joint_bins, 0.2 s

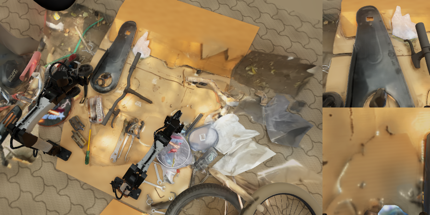R joints -11 121 93 -19 0 -8, 558 -385 103, 68 -12 -73, -8 -99 9, 81. L joints -2 105 92 -14 0 0, 556 258 267, 89 -3 -45, -3 -100 0, 81. Camera 374 -357 1244, 18 9 -98, 45 -90 0

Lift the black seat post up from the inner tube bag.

111 135 133 130 129 126 221 128 128 128 128 128 128 221
